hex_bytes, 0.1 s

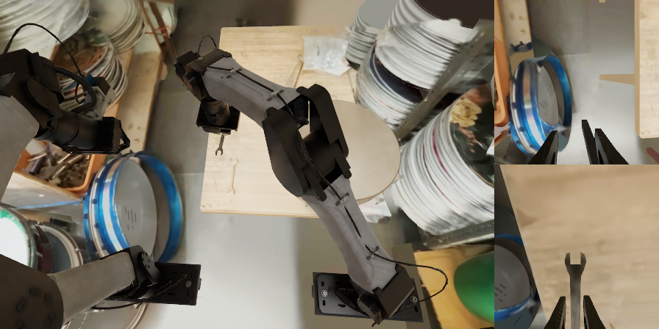R -85 568 386, 1 99 14, 99 1 -15, 19. L -299 453 282, 7 93 36, 100 -6 -5, 37. Camera 603, -3 90 44, 100 3 0

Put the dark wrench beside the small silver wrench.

76C7E27F380E80B7D6FFF800800800800800800954
